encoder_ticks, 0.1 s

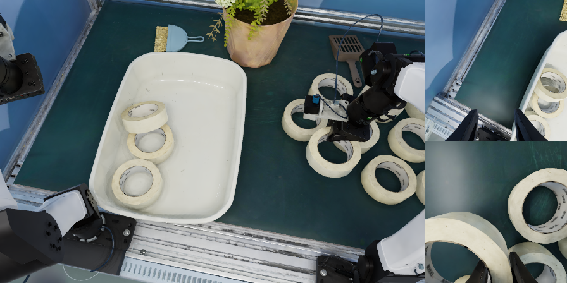R joints 10 99 71 -59 -16 -79, 305 -208 93, 0 27 -96, 100 -2 0, 22. L joints 33 59 73 -75 2 3, 189 420 262, 43 23 -87, 49 -87 1, 42. Camera -117 -1 746, 47 9 -88, 19 -98 0
2157,3177,2854,1375,1871,1146,22,2420,2716,2877,1191,2073,2082,42

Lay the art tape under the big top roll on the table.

2142,3182,2841,1383,1847,1120,0,2420,2716,2877,1191,2073,2082,42
